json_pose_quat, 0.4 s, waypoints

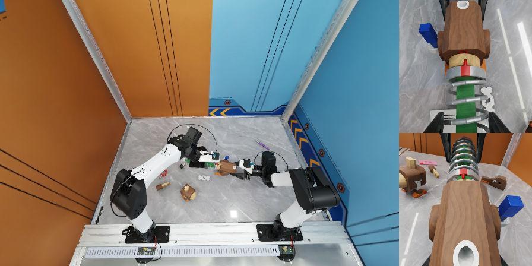R 282 -116 92, 20 96 -20, 97 -17 19, 52. L 291 25 151, 8 -55 -83, -96 18 -21, 47. Camera -113 53 892, 63 0 -78, -1 -100 -2
{"right": {"position": [0.282, -0.116, 0.092], "rotation": [0.348, -0.554, -0.543, -0.526], "gripper": 0.052}, "left": {"position": [0.291, 0.025, 0.151], "rotation": [0.143, 0.588, -0.755, 0.252], "gripper": 0.047}}

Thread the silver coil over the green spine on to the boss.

{"right": {"position": [0.282, -0.116, 0.091], "gripper": 0.012}, "left": {"position": [0.292, 0.022, 0.150], "rotation": [0.142, 0.589, -0.754, 0.253], "gripper": 0.003}}
